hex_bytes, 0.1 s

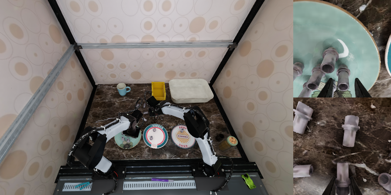R 57 860 525, -11 90 42, 97 1 23, 22. L -96 831 324, 1 100 4, 97 0 -25, 33. Camera 877, 0 78 62, 100 0 0

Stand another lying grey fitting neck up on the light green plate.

8337D37A983B83B7EAD7480680B7A97D884F7F9A20
